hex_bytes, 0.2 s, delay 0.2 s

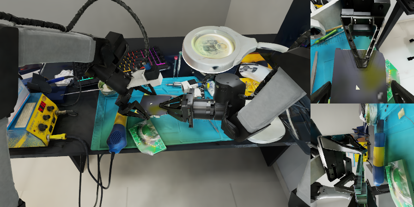R 22 450 391, -96 16 22, 15 99 -5, 9. L -19 452 401, 72 67 -17, -20 -3 -98, 92. Camera 551, 0 74 67, 100 0 0

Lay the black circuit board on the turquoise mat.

800800800800800800F798007FA800800800800035
